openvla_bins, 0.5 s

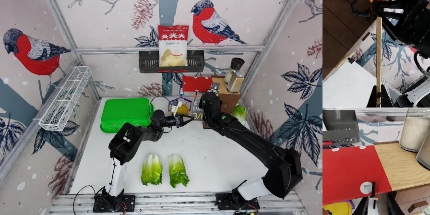R 265 -59 800, 30 -55 78, 95 22 -21, 28. L 166 61 822, 99 -13 -6, -5 9 -99, 5. Camera 884, -1 -66 -75

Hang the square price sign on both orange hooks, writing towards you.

129 128 129 128 128 128 77 128 128 128 128 128 128 0
